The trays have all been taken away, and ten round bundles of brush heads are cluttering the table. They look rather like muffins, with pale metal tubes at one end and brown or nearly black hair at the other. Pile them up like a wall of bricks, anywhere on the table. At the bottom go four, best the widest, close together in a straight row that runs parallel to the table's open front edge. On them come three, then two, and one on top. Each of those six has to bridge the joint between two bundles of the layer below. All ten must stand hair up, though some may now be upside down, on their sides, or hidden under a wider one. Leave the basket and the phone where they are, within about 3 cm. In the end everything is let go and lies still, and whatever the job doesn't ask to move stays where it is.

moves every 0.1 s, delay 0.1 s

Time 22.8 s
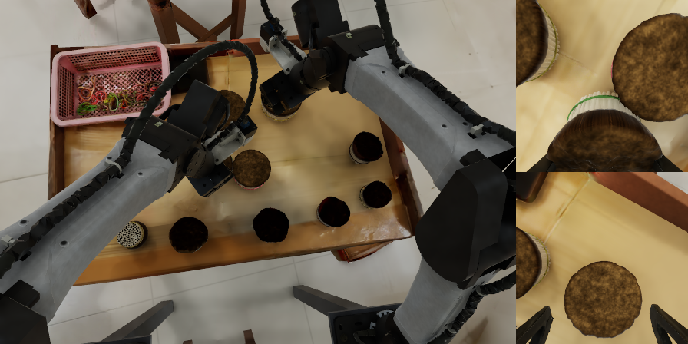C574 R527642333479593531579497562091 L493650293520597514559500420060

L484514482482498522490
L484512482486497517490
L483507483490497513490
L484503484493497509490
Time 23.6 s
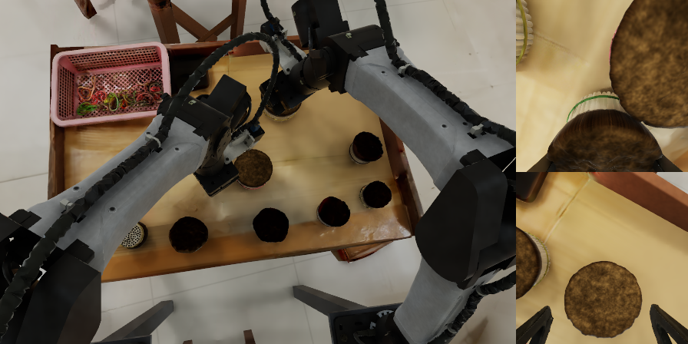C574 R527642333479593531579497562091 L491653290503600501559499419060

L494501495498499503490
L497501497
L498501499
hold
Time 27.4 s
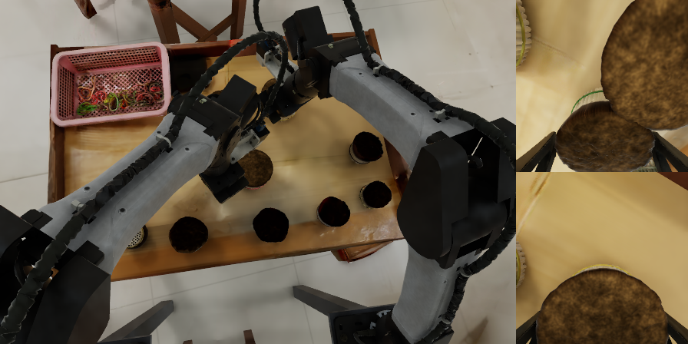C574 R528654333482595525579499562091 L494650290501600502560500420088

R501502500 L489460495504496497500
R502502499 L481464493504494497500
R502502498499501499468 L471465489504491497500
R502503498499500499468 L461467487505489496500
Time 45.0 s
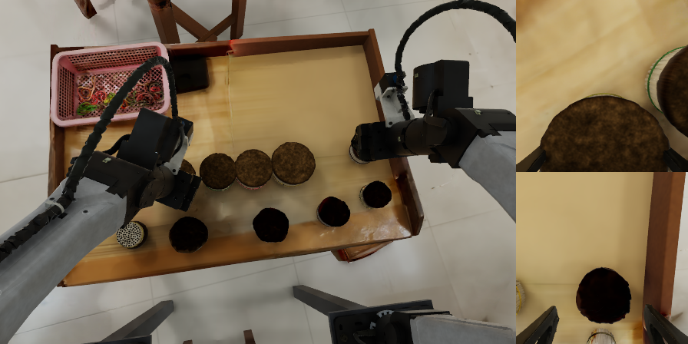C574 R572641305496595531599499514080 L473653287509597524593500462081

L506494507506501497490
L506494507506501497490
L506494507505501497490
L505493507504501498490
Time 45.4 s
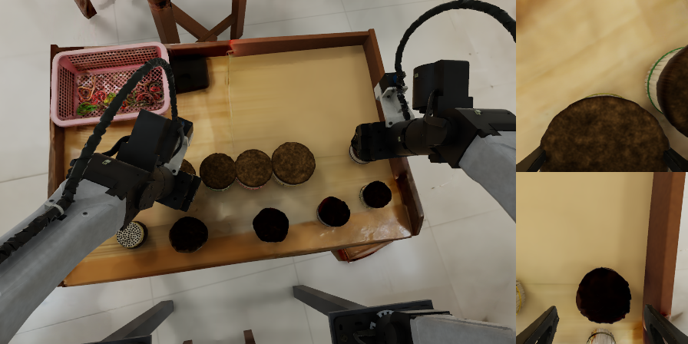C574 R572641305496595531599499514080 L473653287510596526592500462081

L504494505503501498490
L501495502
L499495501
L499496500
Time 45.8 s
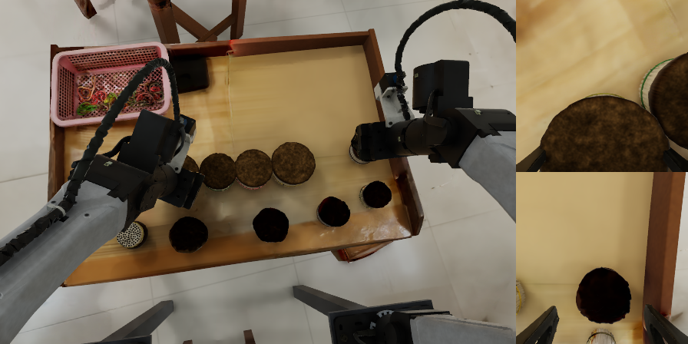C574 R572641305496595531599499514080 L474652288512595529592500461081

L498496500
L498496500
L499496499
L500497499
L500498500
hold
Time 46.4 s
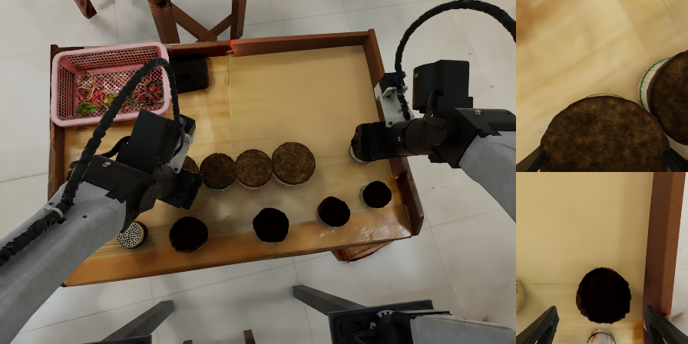C574 R572641305496595531599499514080 L474652288513595528592499461081

hold
L500499501
L501499502
L501499502
hold
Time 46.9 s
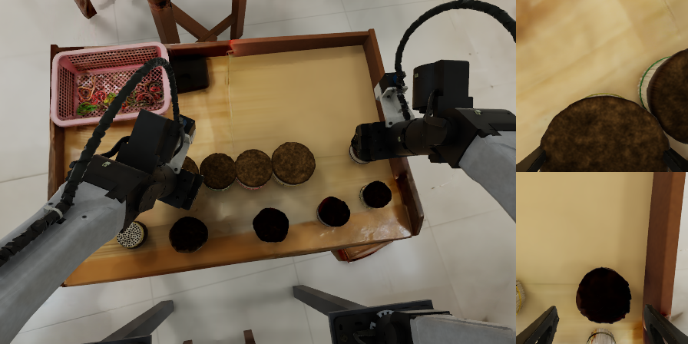C574 R572641305496595531599499514080 L474652288512595528592499461081

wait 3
R501511500 L500505501
R503523500 L500510501499500501490
R503532500 L500509501
R502536499 L500509501
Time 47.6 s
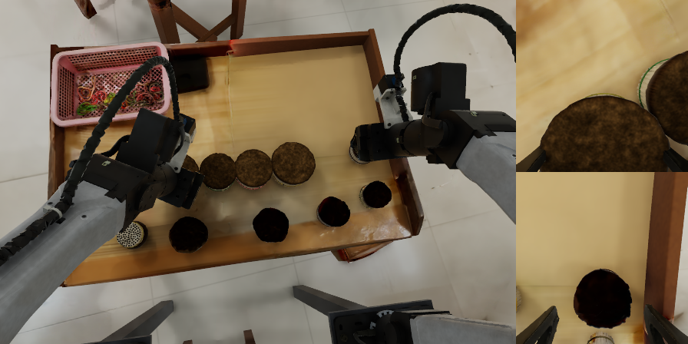C574 R573645305497595530599499514080 L474651288513595529592500461081

R500527503 L500509501
R499517506504499500500 L500509501
R499508507505499500500 L500509501
R499504505504499500500 L499508501
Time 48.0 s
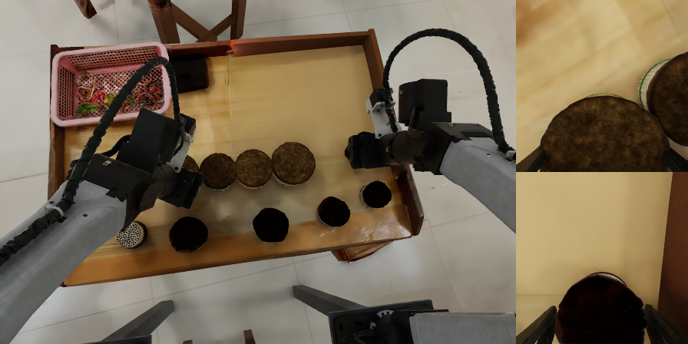C574 R573653304497596529599500513080 L474652288512595528592499461081

R499503503 L500504501500500500514
R499502501 L500502501500500500513
R500503500 L500501500500500500511
R500503499 L499502498
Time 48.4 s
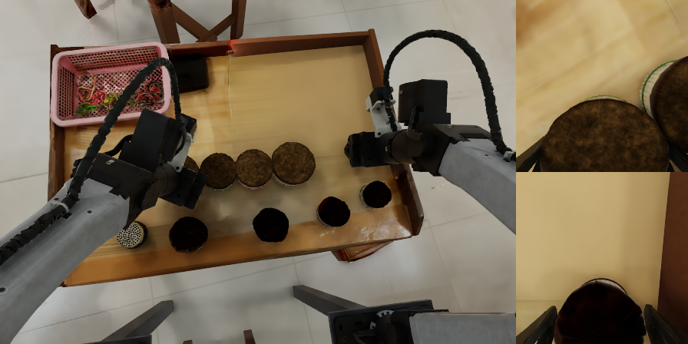C574 R573653305497595531599499513080 L475653289512595528592500461092

R499503499 L499502498
R499502499 L499502498
L499494498500500499500
L499486498502500499500
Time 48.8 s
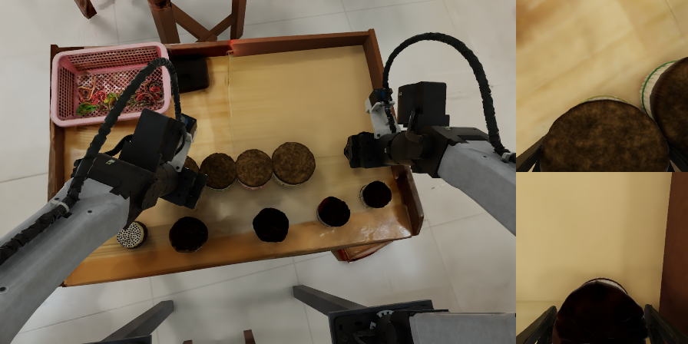C574 R573654305497595531599499513080 L475653289513595528592500461092

L500471498506500498500
L500457498509500497500
R500500499500500500460 L500458499509500497500
R500500499500500500460 L498469497505500498500
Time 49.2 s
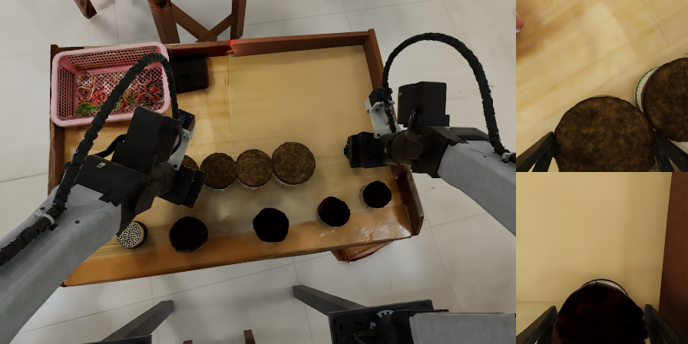C574 R573654305497595531599499514070 L475646290515593534592500461092

R500500500500500500466 L498482495
R499500500500500500483 L497487493
R499500500500500500485 L496486491
R500500500500500500485 L494484489499500500500
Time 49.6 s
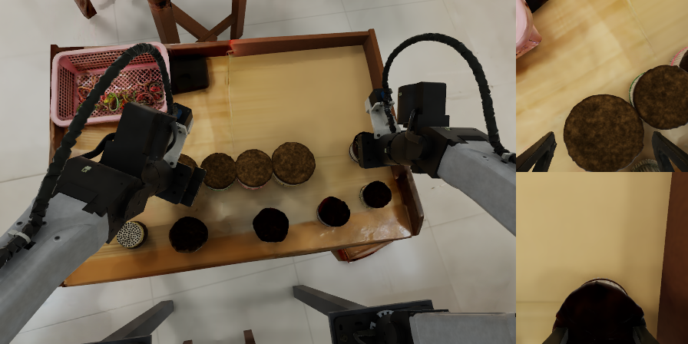C574 R573654305497595531599499514042 L475642290515592536592500461092

R500488500503500501485 L491484485
R500476500505500501490 L489485482499500500500
R498465500505499501490 L486489479498500501486
R497455501505497501490 L483495474497500501486
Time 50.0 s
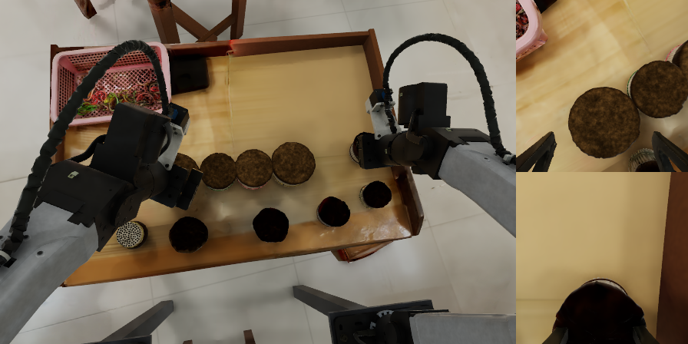C574 R573654305497595532599499514042 L474638288516592537592500461092

R484455500503491500490 L484500472495500501491
R472457499503485500490 L485501473495500501500
R468464496502484500490 L488500478496500500500
R462472492501483501490 L488500478497500500500
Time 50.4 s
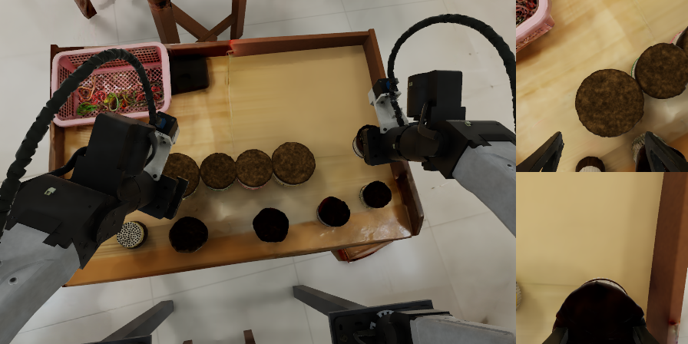C574 R570643304495594534598498521042 L470637283515592536592501461078

R460476492501483501490 L488501477497500500500
R461478494501484501490 L489501478497501500500
R458477495502483501490 L489501478497501500500
R457477495503482502490 L488501478496500500500
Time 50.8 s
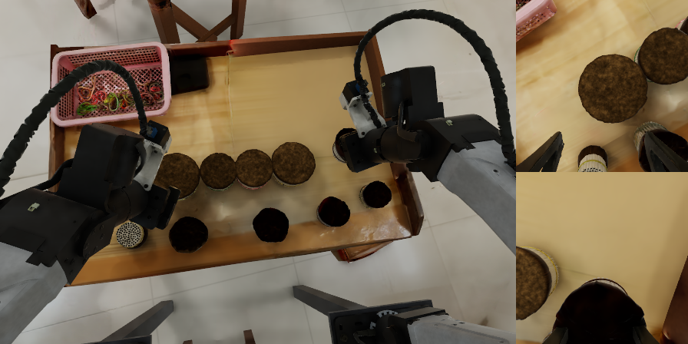C574 R558640301490595530592498539042 L467636279514592535592501461078

R459479495503483502490 L489502479496500500500
R458481494502483502490 L489502478496500500500
R457481495502483502490 L489502477497501500500
R459482496501484502490 L489503477496501500500
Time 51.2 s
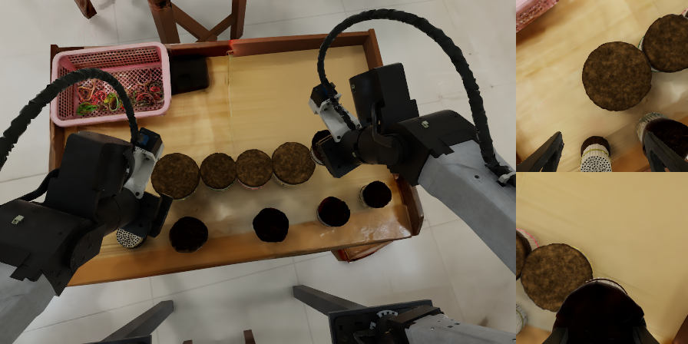C574 R545637298484595528584498555042 L464636276514593534592501461078

R457485495500483501490 L489502478497500500500
R457488493499483501490 L490503478496500500500
R459489492500484501490 L490504478496500500500
R458488492500483501490 L490505477496500500500
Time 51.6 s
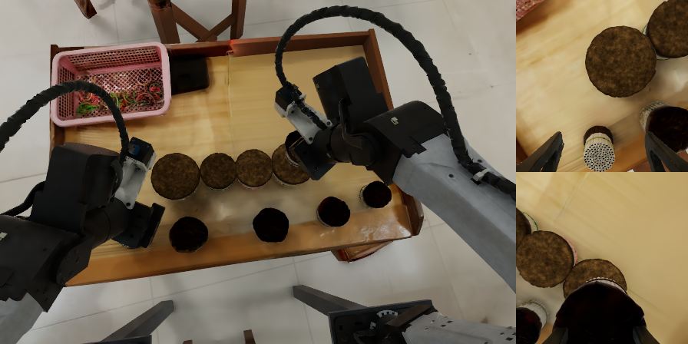C574 R532635297480595525573498569042 L461636272513593534592501461078

R457487492500483501490 L489505477496501500500
R459487493500484501490 L490505477496501500500
R457491492499483501490 L490506478496501500500
R460494491499483501490 L492507478496501500500
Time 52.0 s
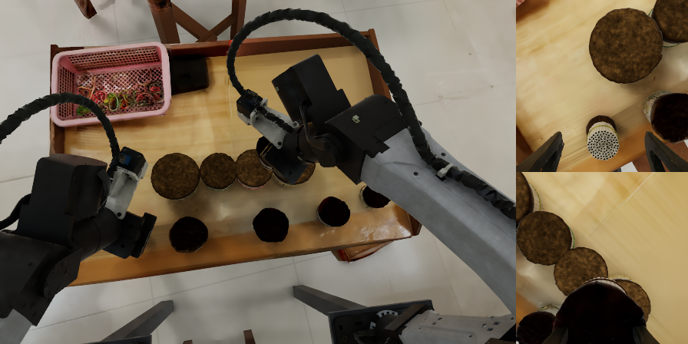C574 R520633294476595520560498580042 L458637268513594533592501461078

R462496492499484501490 L492507479496500500500
R472495493499488502490 L494506482497500500500
R481500496499491502490 L495506484
R487503498500493502490 L496507485497500499500
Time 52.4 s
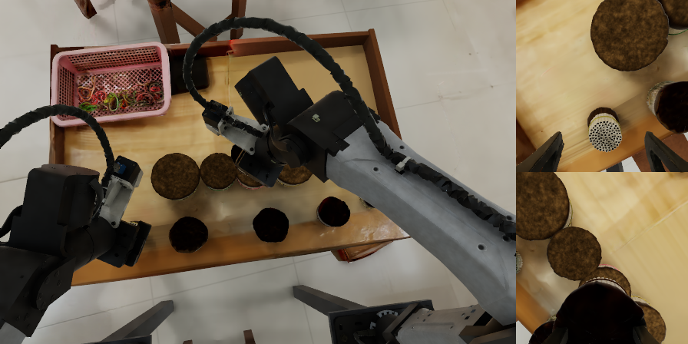C574 R510635292474595515548499588042 L457638265512594532592501461078

R488507499500494502490 L496508486497500499500
R487507499500494502490 L497507488
R488507498500495502490 L498506489
R490507497500495502490 L498504491
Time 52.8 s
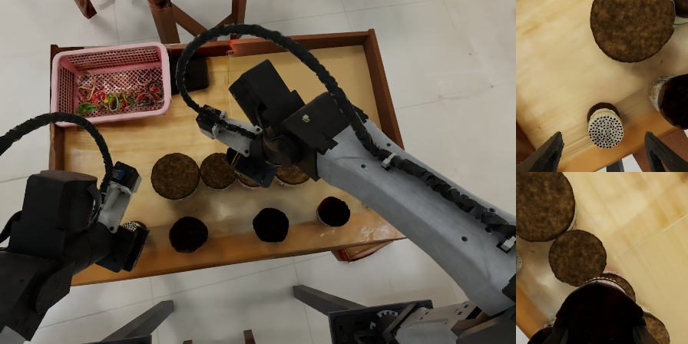C574 R508637292474595514543499590042 L456640263512595530592501461078

R490507497500496502490 L498503492
R490507497500496502490 L498504492
R490508498500496502490 L498504492
R492505498499496502490 L499503492
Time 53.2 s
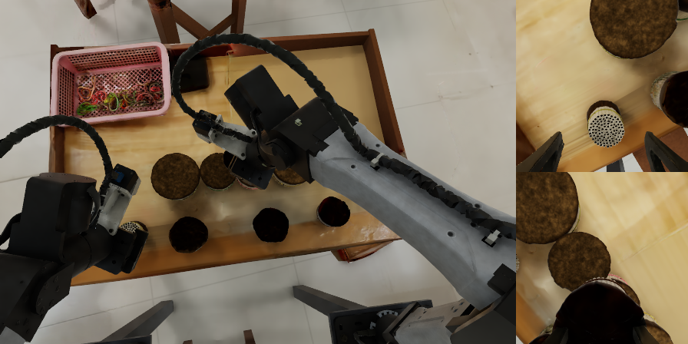C574 R507640292473595514541499591042 L455641263512595530592501461078

R493502498499497502490 L499502493
R494500498499498502490 L500501494
R494498498 L500501494
R494498498 L500501494
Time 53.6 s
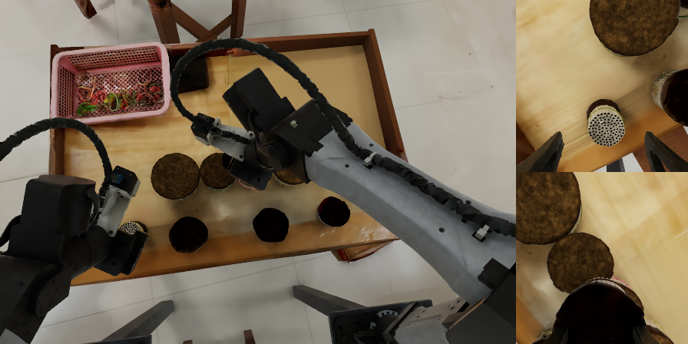C574 R506641292473595513540499592042 L455641262512595530592501461078

R495498498 L500501495
R495498499 L500501497
R496498499 L499501498
R497499500 L499501498
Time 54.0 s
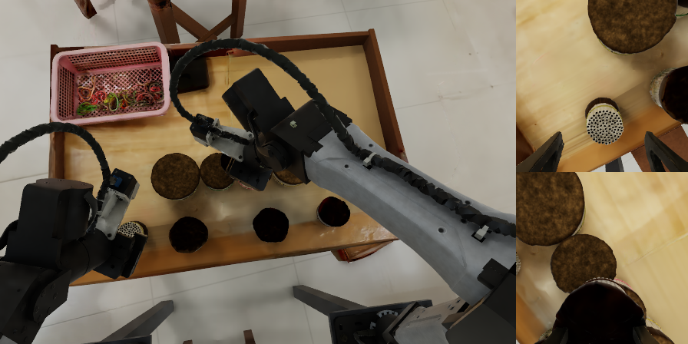C574 R506641291472595512539500592042 L455641261513594530592500461078

R498498501 L500501498
R498498502 L500501498
R499498502
R499498502
R499497502
R499497502
R500498501
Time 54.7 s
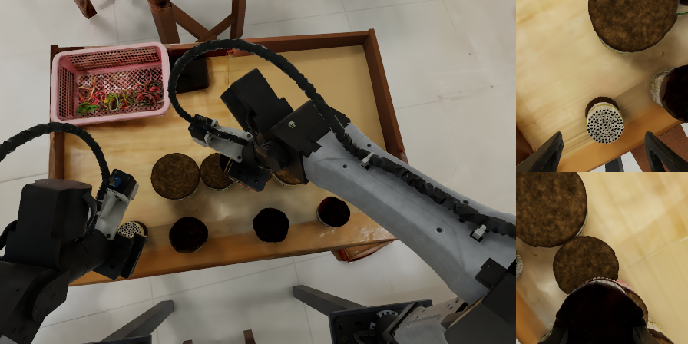C574 R505641291471595511538500592042 L455641261513595530592499461078

hold
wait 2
R501504500 L500509500
R501508499499500499490 L500519500
R501508499 L500525501
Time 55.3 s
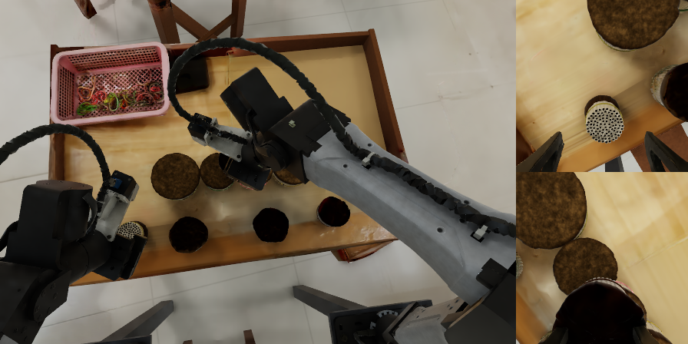C574 R505641292471595512538500592042 L455643260513595528592499461078

R502508498 L501525506
R502506498 L502518510503500500500
R502505498 L502512512504500500500
R502505498 L502504512504500500500
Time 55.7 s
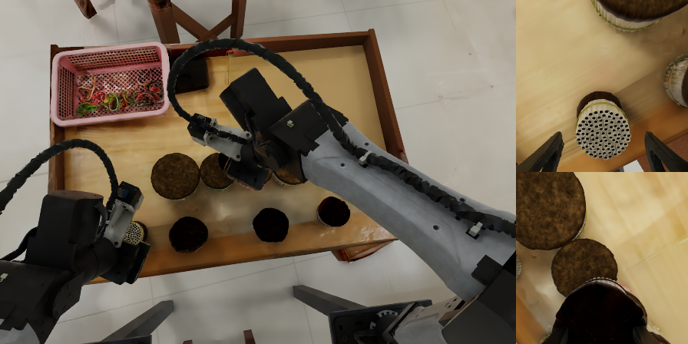C574 R505642292471595512538500592042 L454651258512596526592498461078

R502505498 L501501510504500500500
R502505498499500499528 L500500508503500500500
R502505498499500499528 L500500507
R502505498499500499520 L500501505
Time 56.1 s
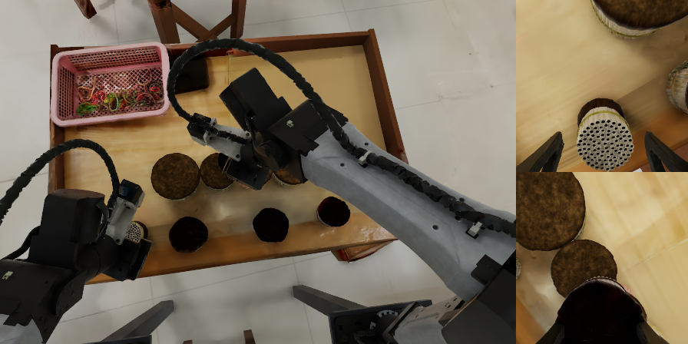C574 R504642292471595512538500592058 L454652259513595528592499461078

R503504497 L500501505
R502503498 L500501504
R502502499 L500500503
R501493500501500500500
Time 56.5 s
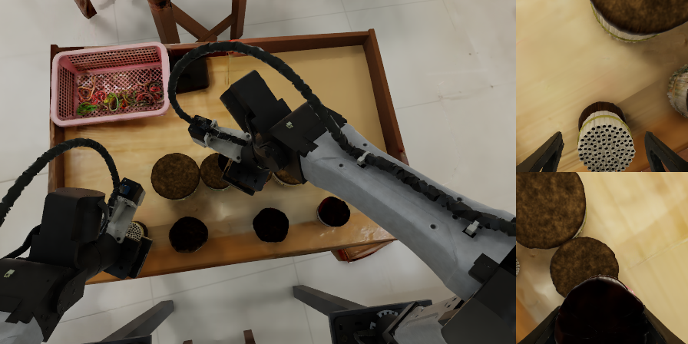C574 R505643291472595511538501592068 L455652260513595529592499461078

R501484500502500502500
R500470500505500504500
R500456500508500507500
R500451501508500508517 L499500500500500500460
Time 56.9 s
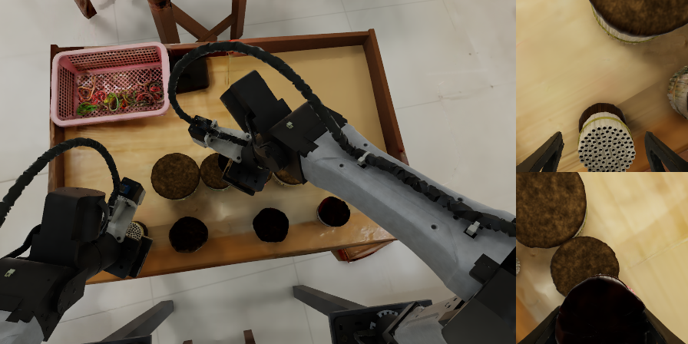C574 R505643291472595511538501592068 L455652260513595529592499461078

R500453501507500507517 L499500500500500500460
R502464501504500510509 L500500500500500500467
R503471502502499513500 L500500500500500500486
R505470503502499517500 L500488500505500499487
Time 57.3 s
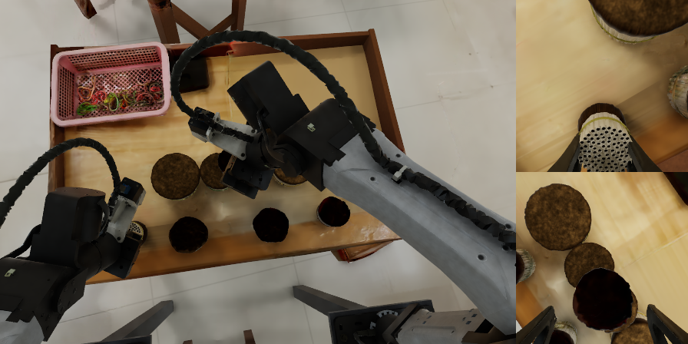C574 R505632291465592516538498593085 L455652260513595529592499461039

R507470506503499520500 L500475501510499499488
R506469507504498521500 L501466501508499497487
R504469507504497522500 L501465499503499496490
R503469507505497523500 L507468503495497489490
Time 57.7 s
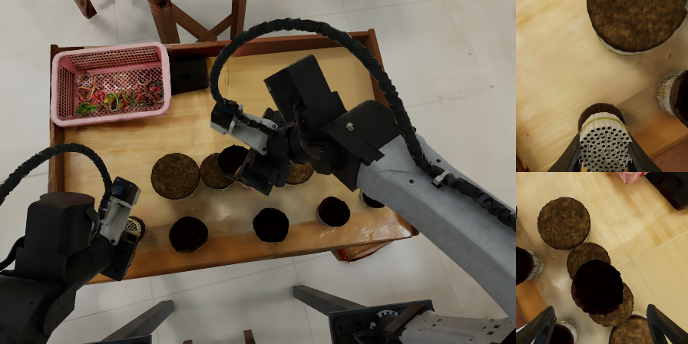C574 R509629292452586515538505592085 L455645261515592537592501461039

R503469507505497523500 L515468509492496482490
R503469506506497524500 L523471513490495477490
R503467507506496524500 L530475513488495474490
R504467507506496524500 L533477514488495472490
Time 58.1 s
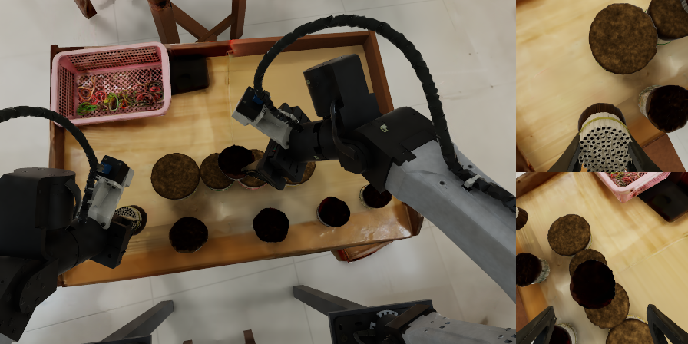C574 R512626294437576516537512592085 L458637266525591532592487464039

R504466508506496524500 L534477516488494471490
R504467506507496524500 L535476518489493471490
R505467505507496523500 L536475519489493470490
R505466505507496523500 L536474520489493470490
